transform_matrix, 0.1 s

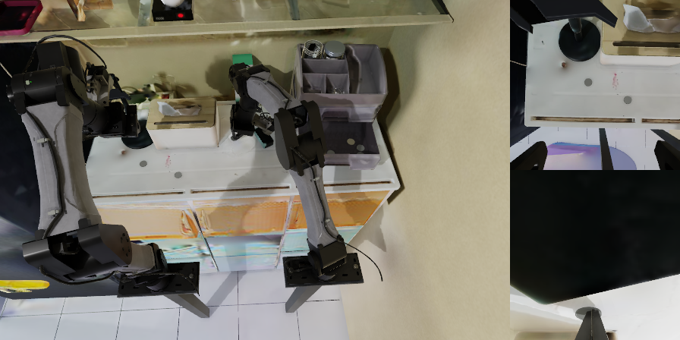R 422 1 16, -3 28 -96, -100 -3 2, 0. L 273 269 250, 45 -1 -90, 3 -100 3, 92. Camera -178 -23 779, 52 -3 -85, -6 -100 0
right matrix: 0.028 -0.999 -0.027 0.422 -0.958 -0.035 0.285 0.001 -0.285 0.018 -0.958 0.016; gripper: 0.000
left matrix: 0.895 0.028 0.446 0.273 0.036 -0.999 -0.011 0.269 0.445 0.026 -0.895 0.250; gripper: 0.092

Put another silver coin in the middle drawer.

right matrix: 0.030 -0.999 -0.018 0.423 -0.965 -0.034 0.261 0.005 -0.262 0.009 -0.965 0.019
left matrix: 0.894 0.027 0.446 0.273 0.036 -0.999 -0.011 0.269 0.446 0.026 -0.895 0.250
